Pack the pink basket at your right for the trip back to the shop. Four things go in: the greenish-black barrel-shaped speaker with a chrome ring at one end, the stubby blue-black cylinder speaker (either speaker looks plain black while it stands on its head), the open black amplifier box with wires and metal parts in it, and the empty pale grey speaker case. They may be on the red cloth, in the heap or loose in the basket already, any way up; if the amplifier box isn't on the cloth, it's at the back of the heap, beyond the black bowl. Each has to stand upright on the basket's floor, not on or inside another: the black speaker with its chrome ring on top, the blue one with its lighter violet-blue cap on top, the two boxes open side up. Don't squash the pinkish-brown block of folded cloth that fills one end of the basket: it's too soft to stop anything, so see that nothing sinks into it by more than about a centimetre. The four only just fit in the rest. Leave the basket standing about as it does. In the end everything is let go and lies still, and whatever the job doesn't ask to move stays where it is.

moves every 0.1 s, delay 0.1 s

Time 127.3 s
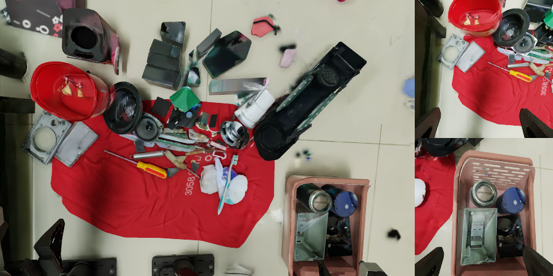C597 R590616170512585552599485500091 L433600207500588547600500500092

hold
hold
hold
hold
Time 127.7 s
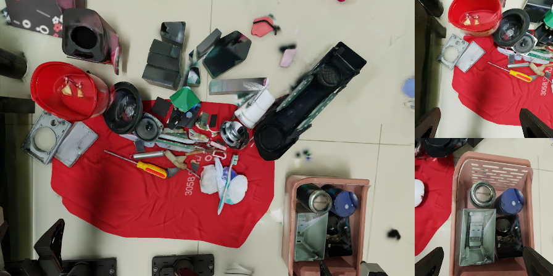C597 R591616170513584553599484500091 L433600207500588547600500500092

hold
hold
hold
R500498499
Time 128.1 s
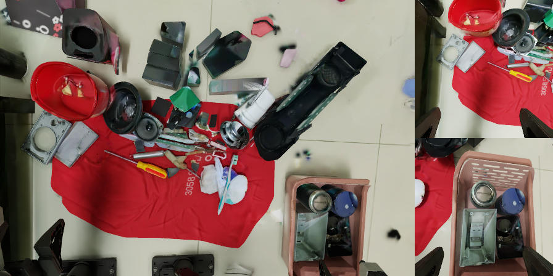C597 R591616170513584553599485500091 L433600207500588547600500500092

R500498499
hold
hold
hold
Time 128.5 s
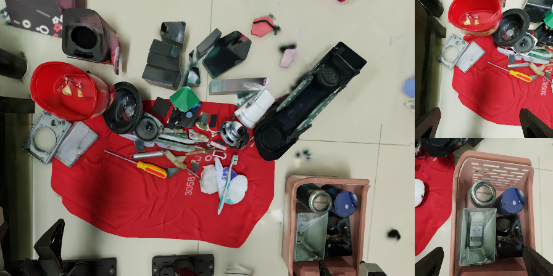C597 R591616170513584553599485500091 L433600207500588547600500500092

hold
hold
hold
hold
